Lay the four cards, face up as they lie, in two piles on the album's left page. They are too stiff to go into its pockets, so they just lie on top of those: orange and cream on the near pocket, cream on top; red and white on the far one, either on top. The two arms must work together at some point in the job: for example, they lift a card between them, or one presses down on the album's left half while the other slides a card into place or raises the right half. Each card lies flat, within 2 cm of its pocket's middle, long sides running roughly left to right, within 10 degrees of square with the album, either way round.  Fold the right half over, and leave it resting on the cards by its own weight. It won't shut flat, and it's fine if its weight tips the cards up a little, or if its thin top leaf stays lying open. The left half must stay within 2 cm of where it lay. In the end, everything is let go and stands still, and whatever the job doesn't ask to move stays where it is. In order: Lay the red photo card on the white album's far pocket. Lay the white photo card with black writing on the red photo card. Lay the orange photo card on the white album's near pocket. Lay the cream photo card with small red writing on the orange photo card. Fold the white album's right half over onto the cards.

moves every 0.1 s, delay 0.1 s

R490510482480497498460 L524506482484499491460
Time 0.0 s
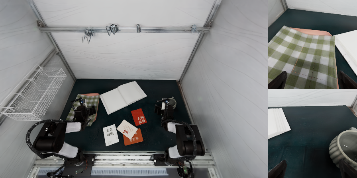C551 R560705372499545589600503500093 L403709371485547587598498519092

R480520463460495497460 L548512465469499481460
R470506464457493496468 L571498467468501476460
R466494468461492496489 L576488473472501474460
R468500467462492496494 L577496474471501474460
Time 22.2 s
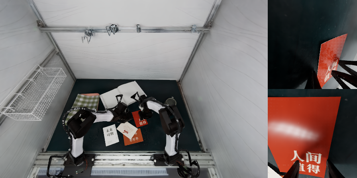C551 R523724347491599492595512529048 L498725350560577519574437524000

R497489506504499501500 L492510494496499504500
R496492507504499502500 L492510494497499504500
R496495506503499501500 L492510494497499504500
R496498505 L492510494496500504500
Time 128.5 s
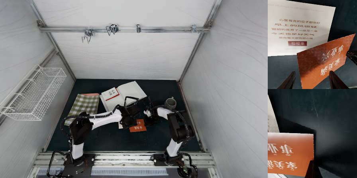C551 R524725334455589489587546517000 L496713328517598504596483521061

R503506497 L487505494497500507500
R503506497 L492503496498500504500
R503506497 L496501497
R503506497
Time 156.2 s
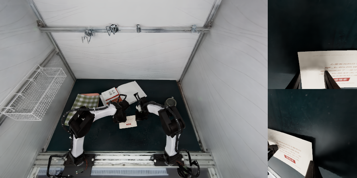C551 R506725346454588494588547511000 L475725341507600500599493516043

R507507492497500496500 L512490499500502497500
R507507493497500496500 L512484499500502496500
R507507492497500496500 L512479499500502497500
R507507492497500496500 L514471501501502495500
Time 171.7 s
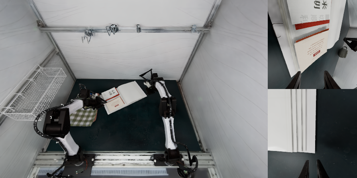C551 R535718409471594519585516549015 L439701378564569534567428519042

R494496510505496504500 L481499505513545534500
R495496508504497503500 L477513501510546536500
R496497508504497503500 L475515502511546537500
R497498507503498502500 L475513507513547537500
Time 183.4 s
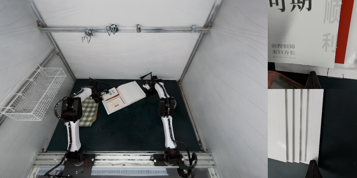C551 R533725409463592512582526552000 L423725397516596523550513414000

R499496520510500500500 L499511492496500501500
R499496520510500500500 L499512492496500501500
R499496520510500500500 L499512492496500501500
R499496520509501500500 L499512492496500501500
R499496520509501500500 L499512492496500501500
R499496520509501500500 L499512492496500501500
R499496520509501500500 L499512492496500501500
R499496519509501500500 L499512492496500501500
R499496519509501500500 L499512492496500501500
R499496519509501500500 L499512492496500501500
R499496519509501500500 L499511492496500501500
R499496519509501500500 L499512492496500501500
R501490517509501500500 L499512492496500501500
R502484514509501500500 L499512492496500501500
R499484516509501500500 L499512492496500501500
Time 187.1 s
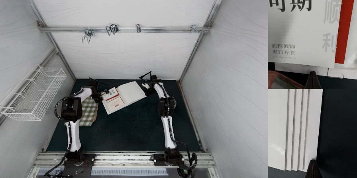C551 R531724413463591519581521554000 L423725397516596523550513414000

R486495494 L499511492496500501500
R486495494 L499511492496500501500
R484495493 L499511492496500501500
R482495491 L499511492496500501500
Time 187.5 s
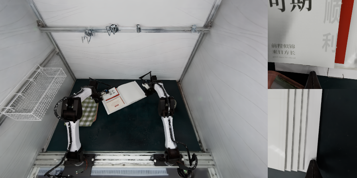C551 R531724413465591521582519554000 L423725397516596523550513414000

R480495490 L499511492496500501500
R478495489 L499512492496500501500
R476495487498499502500 L499512492496500501500
R476496486497499502500 L499511492496500501500
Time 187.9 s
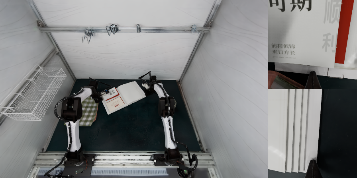C551 R531724413466591523583517553000 L423725397516596523550513414000

R478496486496499503500 L499511492496500501500
R480496486496499503500 L499511492496500501500
R483496485495499503500 L499512492496500501500
R486496485495499503500 L499511492496500501500
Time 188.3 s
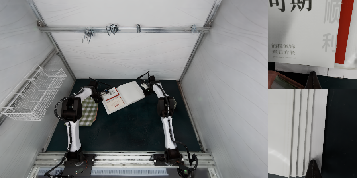C551 R528724413466591524583516554000 L423725397516596523550513414000

R486496485495499503500 L499511492496500501500
R486496485495499503500 L499512492496500501500
R487496485495499503500 L499512492496500501500
R487496485495499503500 L499511492496500501500
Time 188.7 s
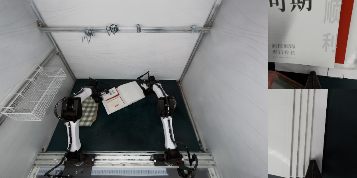C551 R528724413466591524583516553000 L423725397516596523550513414000

R488496485495499503500 L499511492496500501500
R488496485494499503500 L499511492496500501500
R488496485494499503500 L499512492496500501500
R488496485494498503500 L499512492496500501500
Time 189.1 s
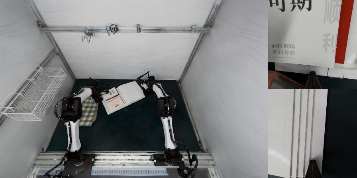C551 R528724413466591525583516553000 L423725397516596523550513414000

R487496486495498503500 L499511492496500501500
R487495486495498503500 L499511492496500501500
R488495487495498503500 L499511492496500501500
R489495487495499503500 L499512492496500501500
R489496488495499503500 L499512492496500501500
R491496488495499503500 L499512492496500501500
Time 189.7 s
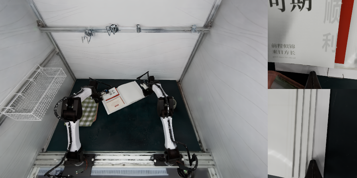C551 R527724413466591524583517553000 L423725397516596523550513414000

R493496489496499502500 L499511492496500501500
R494496489496499502500 L499512492496500501500
R494496490496499502500 L499512492496500501500
R495496490496499502500 L499511492496500501500
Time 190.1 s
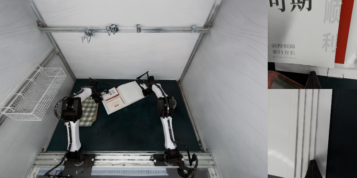C551 R526724413466591524583517553000 L423725397516596523550513414000

R495497491497499502500 L499511492496500501500
R496497492497499501500 L499511492496500501500
R496498493 L499511492496500501500
R498499495 L499511492496500501500
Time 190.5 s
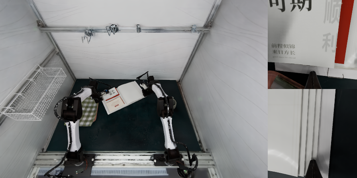C551 R525723411465591522583519553000 L423725397516596523550513414000

R498500497 L499511492496500501500
R499500497 L499511492496500501500
L499511492496500501500
L499511492496500501500
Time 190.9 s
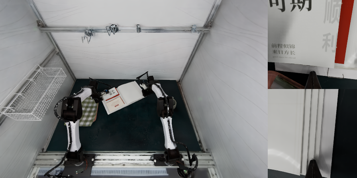C551 R525723411464591521582520553000 L423725397516596523550513414000

L499511492496500501500
L499511492496500501500
L499511492496500501500
L499511492496500501500
R501504500 L499511492496500501500
R501507501 L499511492496500501500
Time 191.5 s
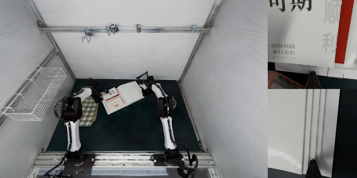C551 R525723410464591521582520553000 L423725397516596523550513414000

R500509500 L499511492496500501500
R498510499 L499511492496500501500
R496510498 L499511492496500501500
R494510497 L500511492496500501500
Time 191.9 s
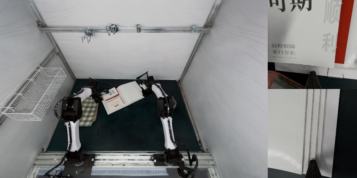C551 R525723410464591522582520553000 L423725397516596523550513414000

R494510494 L500511492496500501500
R494510491497501499500 L500511492496500501500
R494510491497501499500 L500511492496500501500
R494510489496501498500 L500511492496500501500
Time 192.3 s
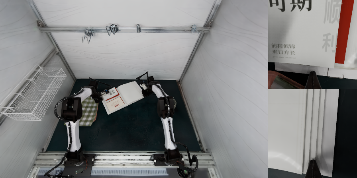C551 R525723410463590523583520552000 L423725397516596523550513414000

R495510487495501497500 L500511492496500500500
R496511486495501497500 L500511492496500500500
R496512485494501497500 L500511492496500501500
R497512487494501497500 L499511492496500501500
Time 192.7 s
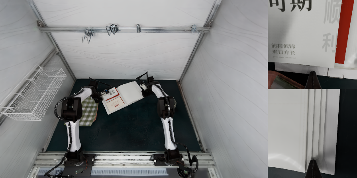C551 R524722409464590524584520551000 L423725397516596523550513414000

R498513489494501497500 L499511492496500501500
R499513489495500497500 L499511492496500501500
R499513490495500497500 L499511492496500501500
R499513490495500497500 L499511492496500501500
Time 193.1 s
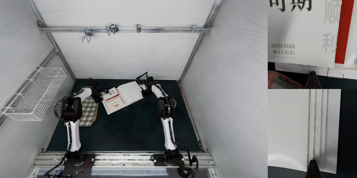C551 R524722408464590524584520550000 L423725397516596523550513414000

R499513490495500497500 L499511492496500501500
R499513490495500497500 L499511492496500501500
R499513490495500497500 L499511492496500501500
R499513490495500497500 L499511492496500501500
R499513490495499497500 L500511492496500501500
R499513490495499497500 L500511492496500501500
R499513490495499497500 L500511492496500501500
R499513490495499497500 L499511492496500501500
R499512487494500496500 L499511492496500501500
R499510485494501496500 L500511492496500501500
R499510485494501496500 L500511492496500501500
R499510482493501496500 L500511492496500501500
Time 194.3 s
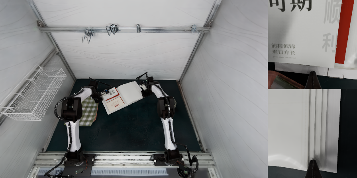C551 R523721407464590523584521550000 L423725397516596523550513414000

R499511482493502496500 L500511492496500500500
R501511482492503496500 L500511492496500500500
R502511482492503495500 L500511492496500501500
R506513489494503495500 L499511492496500501500
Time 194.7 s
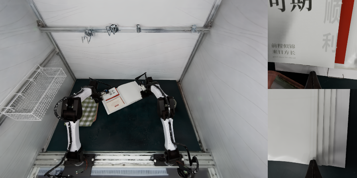C551 R520721402464592518584524549000 L423725397516596523550513414000

R512512499498504495500 L499511492496500501500
R515511507501504495500 L500511492496500501500
R516511509502504495500 L499511492496500501500
R517508514504504495500 L499511492496500501500
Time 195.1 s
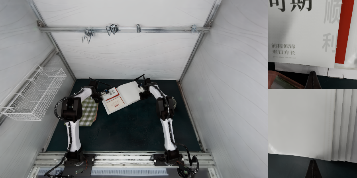C551 R517723394464593507583529547000 L423725397516596523550513414000

R520502529510505495500 L500511492496500501500
R521499533512505495500 L500511492496500501500
R519499532511505496500 L500511492496500501500
R514497528511503497500 L499511492496500501500
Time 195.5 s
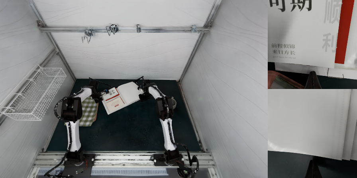C551 R520725395466594508585527546000 L423725397516596523550513414000

R507496521509502498500 L500511492496500501500
R501496512506500499500 L500511492496500501500
R498497505503499500500 L500511492496500501500
R497497501 L500511492496500500500
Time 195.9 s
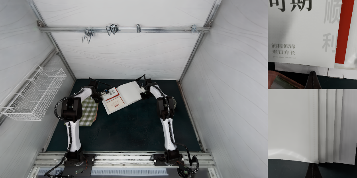C551 R522724401469594516587521545000 L423725397516596523550513415000

R497498500 L500511492496500500500
R498498499 L500511492496500501500
R499498499 L499511492496500501500
L499511492496500501500
L499511492496500501500
L499511492496500501500
L499511492496500501500
R503498493499499500515 L499511492496500501500
R506496487499499500515 L500511492496500501500
R514487485497498499512 L500511492496500501500
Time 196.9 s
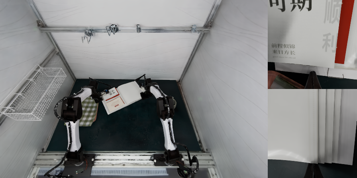C551 R522725401468594516586521546014 L423725397516596523550513415000

R520476484496498499500 L499511492496500501500
R528471507499497500500 L500511492496500501500
R533466530505496502500 L499511492496500501500
R524478545509497503500 L500511492496500501500
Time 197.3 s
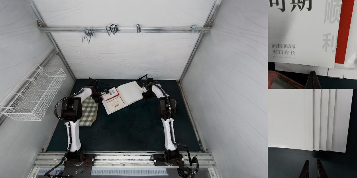C551 R529716404468593518585520549014 L423725397516596523550513415000

R514507538505499502500 L500511492496500501500
R504533512496499501500 L500511492496500501500
R498540496493499501500 L500511492496500500500
R497526489493499501500 L500511492496500500500
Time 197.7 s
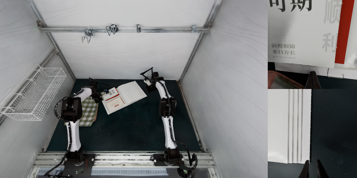C551 R535719415468592524585517550014 L423725397516596523550513415000

R497511494497499501500 L500511492496500501500
R496501499 L499511492496500501500
R496501499 L499511492496500501500
R496501499 L499511492496500501500
R496501499 L499511492496500501500
R497501499 L499511492496500501500
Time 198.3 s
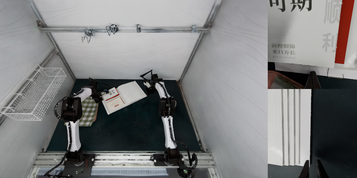C551 R534721414467592522585518550014 L423725397516596523550513415000

R497501498 L499511492496500501500
R498501498 L499511492496500501500
R498502498 L500511492496500501500
R499502498 L499511492496500501500
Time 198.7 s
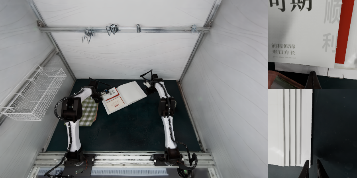C551 R534721414466592522585519550014 L423725397516596523550513415000

R500501498 L500511492496500501500
L500511492496500501500
L500511492496500501500
R500503500499500500500 L500511492496500501500
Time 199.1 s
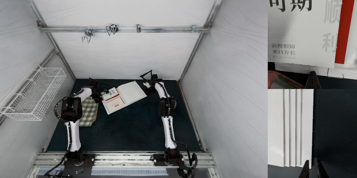C551 R534722414466592521584519550014 L423725397516596523550513415000

R499506500499500499500 L500511492496500501500
R499507499 L500511492496500500500
R499509499 L500511492496500500500
R500512500 L500511492496500501500
R501513500 L499511492496500501500
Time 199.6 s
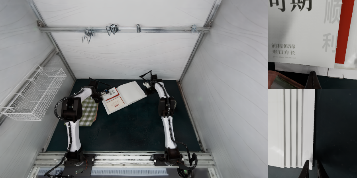C551 R533723413466592520584520550014 L423725397516596523550513415000

R501513501 L499511492496500501500
R501514500 L500511492496500501500
R501511501 L499511492496500501500
R502510500 L499511492496500501500
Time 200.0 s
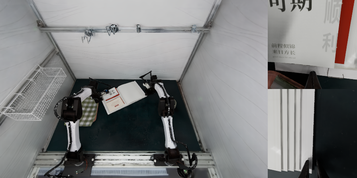C551 R533724414466592521584520551014 L423725397516596523550513415000

R502510499 L500511492496500501500
R502510498498501498500 L500511492496500501500
R503510498497501498500 L500511492496500501500
R503510498497501498500 L500511492496500501500
R502509498498501498500 L500511492496500501500
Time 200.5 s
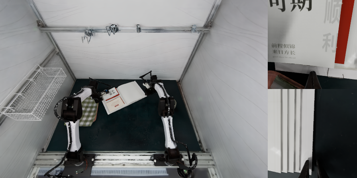C551 R533724414466591522584519551014 L423725397516596523550513415000

R502509497 L500511492496500500500
R502509498 L500511492496500500500
R503509498 L500511492496500501500
R502509498 L499511492496500501500
R502508498 L499511492496500501500
R502508498 L499511492496500501500
R502508498 L499511492496500501500
R502508498 L500511492496500501500
R502508498 L500511492496500501500
R502508498 L499511492496500501500
R499507496497500501500 L499511492496500501500
R497505494496499502500 L500511492496500501500
R494505494497499502500 L500511492496500501500
R492505494497500502500 L500511492496500501500
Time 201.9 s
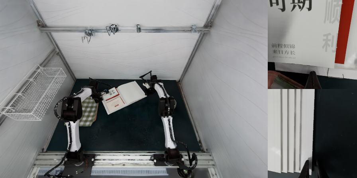C551 R533724414466592521584520551014 L423725397516596524550513415000

R490505492497499503500 L500511492496500501500
R488505490496499503500 L500511492496500501500
R486505488496498504500 L500511492496500500500
R484505486495498504500 L500511492496500500500
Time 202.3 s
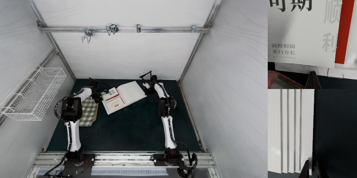C551 R532724414466591522584520550014 L423725397516596524550513415000

R485505486495498504500 L500511492496500501500
R486506486494498504500 L499511492496500501500
R487506486494498504500 L499511492496500501500
R488505486494498503500 L500511492496500501500
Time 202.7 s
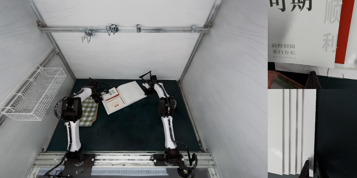C551 R532724414465591523584519550014 L423725397516596524550513415000

R488505486494498503500 L499511492496500501500
R488505486494498503500 L499511492496500501500
R488505486494498503500 L500511492496500501500
R488505486494498503500 L500511492496500501500
R489506486494498503500 L499511492496500501500
R489506486494498503500 L500511492496500501500
R489506486494498503500 L500511492496500501500
R489506486494498503500 L500511492496500501500
R489505486494498503500 L500511492496500501500
R490505487494498503500 L499511492496500500500
R491505488495498503500 L500511492496500500500
R494505489495499502500 L500511492496500501500
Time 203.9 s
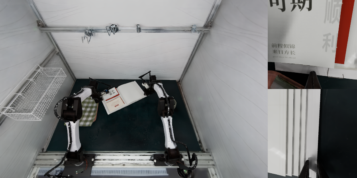C551 R530724414464591522584520551014 L423725397516596524550513415000

R494505489495499502500 L499511492496500501500
R494505489495499502500 L499511492496500501500
R494505489495499502500 L499511492496500501500
R494505489495499502500 L499511492496500501500
R494505489495499502500 L499511492496500501500
R494505489495499502500 L500511492496500501500
R494505489495499502500 L500511492496500501500
R494505489495499502500 L500511492496500501500
R494505489495499502500 L500511492496500501500
R492504488494498503500 L499510493496500501500
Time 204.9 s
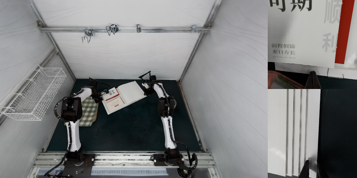C551 R530724414464591523584520551015 L423725397516596524550513415000

R489502486494498504500 L499509495497500501500
R490502484493499503500 L499509495497500501500
R491503482493500503500 L500509495497500501500
R492503480492501502500 L500509495497500501500
R493503478491501502500 L500509495497500501500
R494503475489501501500 L500509495497500500500
R494503472488501501500 L500509495497500500500
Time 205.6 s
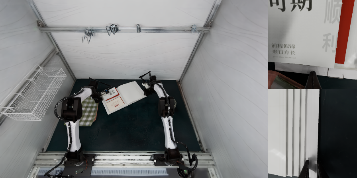C551 R530724414464590524585521549015 L423725397516596524550513415000

R494503472488500501500 L500509495497500501500
R494503472488499500500 L499509495497500501500
R494503472488499500500 L499509495497500501500
R494503472488499500500 L500509495497500501500
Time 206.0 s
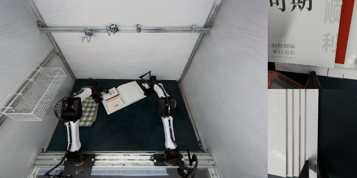C551 R530724414464590525585521548015 L423725397516596524550513415000

R494503472488499500500 L500509495497500501500
R494503472488499500500 L500509495497500501500
R494503472488499500500 L500509495497500501500
R494503472488499500500 L500509495497500501500
R494503472488499500500 L499509495497500501500
R494503472488499500500 L500509494497500501500
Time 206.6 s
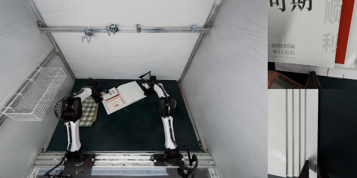C551 R530724414464590525585521548015 L423725397516596524550513415000

R494503472488499500500 L500509494497500501500
R494503472488499500500 L500509495497500501500
R494503472488499500500 L500509495497500500500
R500500500500500500500 L500500500500500500500
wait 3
R498501496498498500500 L499506496498500501500
R496502493496495500500 L498511491495500501500
R493501493496495501500 L498511492496500501500
R491501492496495501500 L498510492496500501500
R490501491497495502500 L498510493496500501500
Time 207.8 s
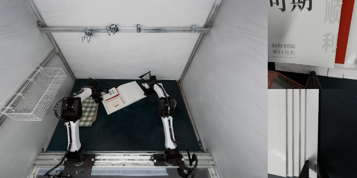C551 R530724414464590524585521549015 L423725397516596524550513415000

R488501490496495503500 L498510493496500501500
R488500491497496503500 L498510493496500501500
R488499491497496503500 L498510493496500501500
R488498492497496503500 L498510493496500501500
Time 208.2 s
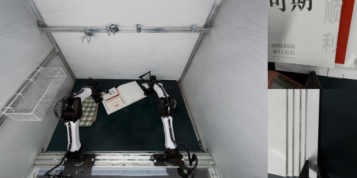C551 R530724414464590523584520549015 L423725397516596524550513415000

R487496492498496504500 L498510493496500501500
R487495492498496504500 L498510493496500501500
R487493492498496504500 L498510493496500501500
R487491493498496504500 L498510493496500501500
R487490493498496504500 L498510493496500501500
R487488493498496504500 L498510493496500501500
R487486493498496504500 L498510493496500501500
R488484493498496504500 L498510493496500501500
